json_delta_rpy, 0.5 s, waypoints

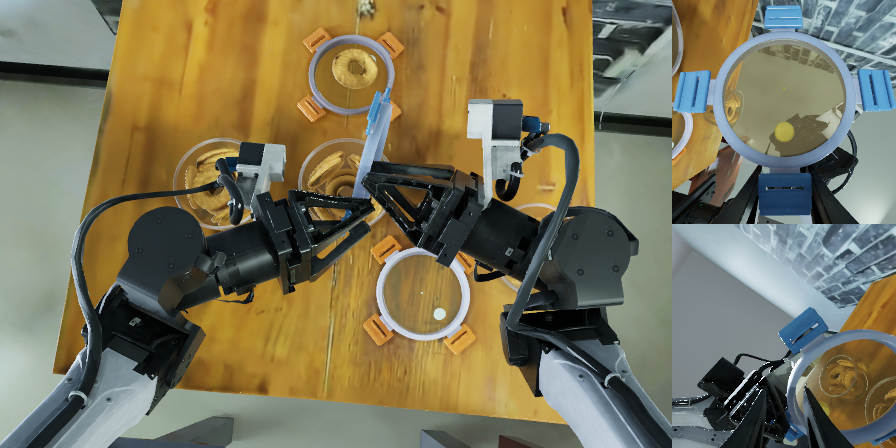R 327 -30 245, 39 92 5, 55 -19 -82, 29. L 294 -13 211, 41 -90 -11, 25 -1 97, 35. Camera 155 2 782, 23 1 -97, 7 -100 1

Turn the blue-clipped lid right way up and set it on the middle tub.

{"right": {"position": {"x": -6.0, "y": -49.1, "z": -6.3}, "rotation": {"roll": -2.6, "pitch": -2.1, "yaw": 0.9}}, "left": {"position": {"x": 0.1, "y": 1.0, "z": 2.2}, "rotation": {"roll": -0.1, "pitch": -0.8, "yaw": 0.0}, "grip": 0.27}}
